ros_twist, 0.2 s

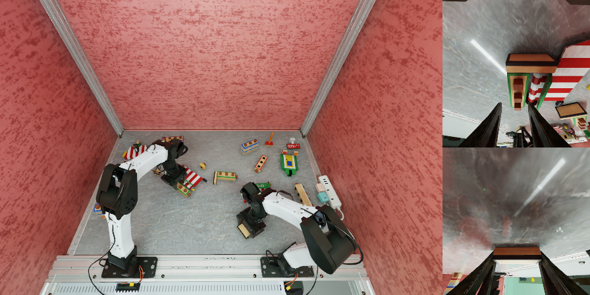R 136 -152 16, -19 28 -94, -82 -58 0, 63. L 328 151 61, -13 -13 -98, 79 -61 -2, 42. Camera -122 -36 893, 63 -1 -77, -1 -100 1

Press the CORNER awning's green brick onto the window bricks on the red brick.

right_twist: {linear: {x: 0.000, y: 0.000, z: 0.000}, angular: {x: 0.00, y: 0.00, z: 0.00}}
right_gripper: {position: 0.050}
left_twist: {linear: {x: -0.007, y: 0.000, z: -0.027}, angular: {x: 0.01, y: 0.00, z: -0.02}}
left_gripper: {position: 0.042}
